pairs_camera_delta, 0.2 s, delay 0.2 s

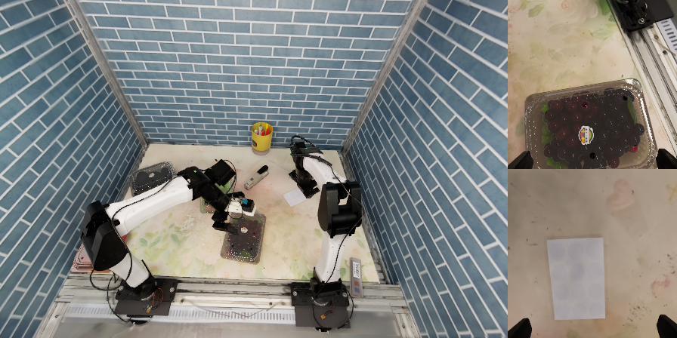R 223 86 930, 20 53 82, 44 70 -56, 91. L -48 178 725, 57 67 48, -32 71 -62, 91. Camera 866, 3 -64 -77

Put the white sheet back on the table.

done
